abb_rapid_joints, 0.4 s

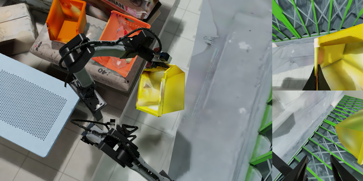R joints 104 149 96 -91 52 35, 57 10 103, 88 -29 -36, 45 31 84, 55. L joints -12 86 45 1 41 40, 352 124 257, 44 -76 -47, -90 -40 -18, 5. Camera -127 -217 1429, 23 27 -93, 76 -64 0
T_ROB_R: MoveAbsJ [104.0,149.4,95.8,-90.6,51.8,34.5], vmax, fine, tool0;
T_ROB_R: g_MoveTo 55.4;
T_ROB_L: MoveAbsJ [-11.7,85.8,45.4,1.4,41.3,40.0], vmax, fine, tool0;
T_ROB_L: g_MoveTo 4.6;

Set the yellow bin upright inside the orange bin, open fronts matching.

T_ROB_R: MoveAbsJ [103.9,150.5,95.7,-88.8,44.5,34.8], vmax, fine, tool0;
T_ROB_R: g_MoveTo 55.6;
T_ROB_L: MoveAbsJ [4.9,67.9,42.7,-18.2,48.8,22.1], vmax, fine, tool0;
T_ROB_L: g_MoveTo 0.0;
